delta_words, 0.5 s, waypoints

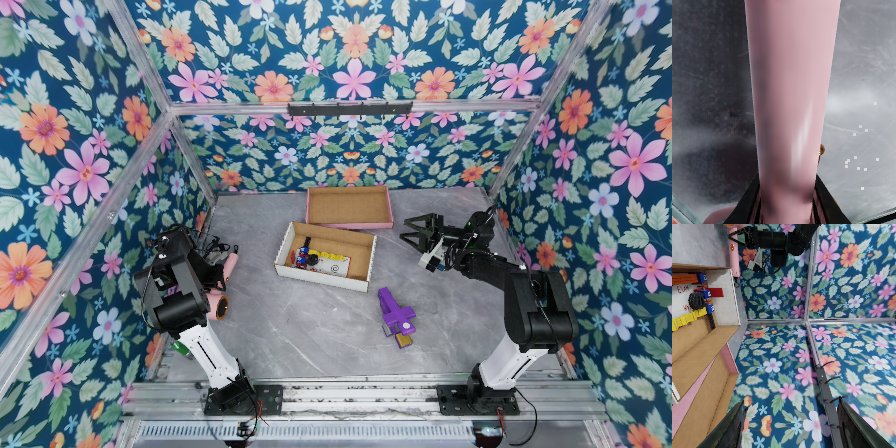R 189 674 492, -98 0 21, 0 -100 -1, 67. L -388 862 410, 21 97 -7, 97 -22 -12, 33. Camera 910, -1 79 61, 100 2 0

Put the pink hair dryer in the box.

R right 0 tipaway 0 open 1 L right 62 up 66 away 23 tipaway 1 ccw 13 close 33
